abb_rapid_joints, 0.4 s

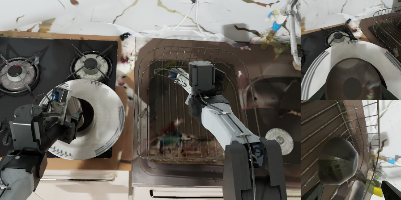R joints 8 106 66 -6 25 -64, 483 -236 106, 69 -33 -64, 55 -33 77, 91. L joints -1 70 32 6 18 10, 358 169 143, 80 -33 -50, -37 -93 0, 58. Camera -14 2 915, 47 -6 -88, -1 -100 7
T_ROB_R: MoveAbsJ [7.7,105.5,66.1,-5.7,25.2,-63.9], vmax, fine, tool0;
T_ROB_R: g_MoveTo 91.1;
T_ROB_L: MoveAbsJ [-1.3,70.1,32.1,6.5,18.0,10.3], vmax, fine, tool0;
T_ROB_L: g_MoveTo 58.4;

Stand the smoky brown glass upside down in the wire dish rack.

T_ROB_R: MoveAbsJ [12.1,95.6,54.1,6.5,17.7,-38.2], vmax, fine, tool0;
T_ROB_R: g_MoveTo 92.2;
T_ROB_L: MoveAbsJ [-1.2,68.7,35.9,1.4,18.1,10.4], vmax, fine, tool0;
T_ROB_L: g_MoveTo 42.0;
